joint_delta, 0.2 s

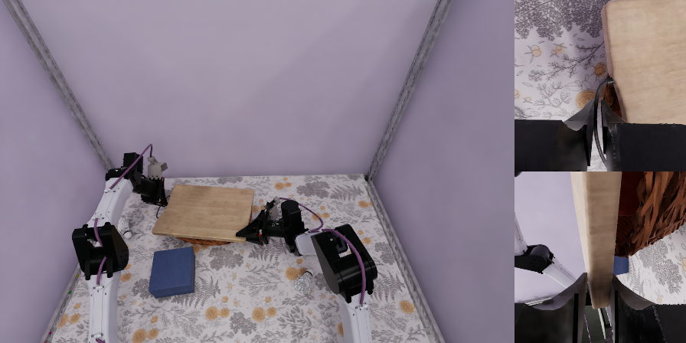R joints 18 124 65 37 -54 74, 401 -7 104, 26 94 -22, -9 -20 -97, 24. L joints 5 149 145 -61 22 12, 566 302 83, 43 -33 -84, -27 -93 24, 7. Camera -75 -62 885, 71 0 -71, -2 -100 -1

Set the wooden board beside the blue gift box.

R500493504506501492476 L502478495511502496493
